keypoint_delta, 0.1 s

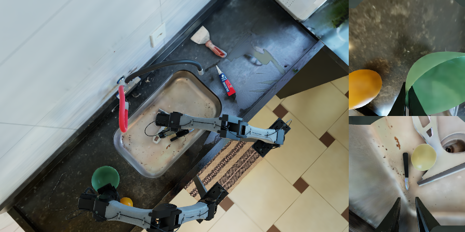R 32 1292 40, 12 98 -17, -41 20 89, 31. L -302 1183 -255, -9 99 8, -46 -11 88, 6. Camera 1409, 0 100 9, 100 0 0

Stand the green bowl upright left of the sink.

R492509492499499496500499486 L498514501507500495501499505
